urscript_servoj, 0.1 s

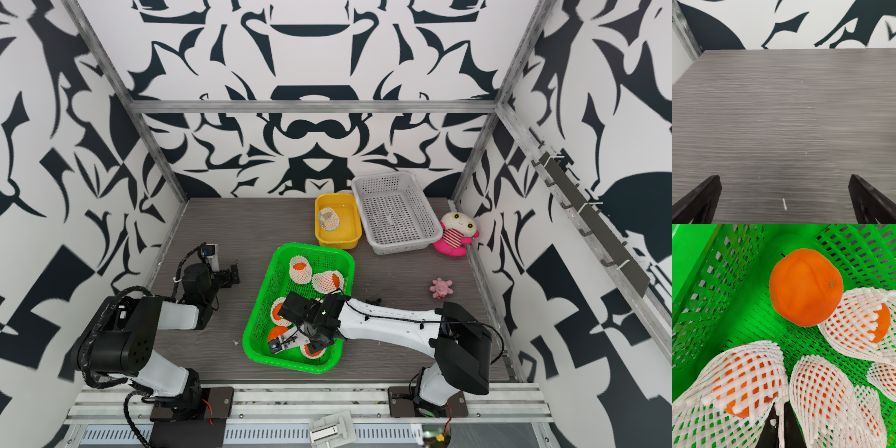R joints 67 90 64 -45 6 -49, 151 5 100, 22 25 -94, 87 39 31, 2. L joints -4 91 21 47 -3 0, 386 305 74, 92 4 -40, 3 -100 -2, 92. Camera -121 -62 892, 64 -1 -77, -1 -100 0
servoj([1.1709, 1.5743, 1.1169, -0.7865, 0.1106, -0.8609]) # right
rq_move(249) # right
servoj([-0.0676, 1.5813, 0.3624, 0.8173, -0.0603, -0.0025]) # left
rq_move(0) # left

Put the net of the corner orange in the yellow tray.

servoj([1.1544, 1.5563, 1.3565, -1.0488, 0.1089, -0.8875]) # right
rq_move(255) # right
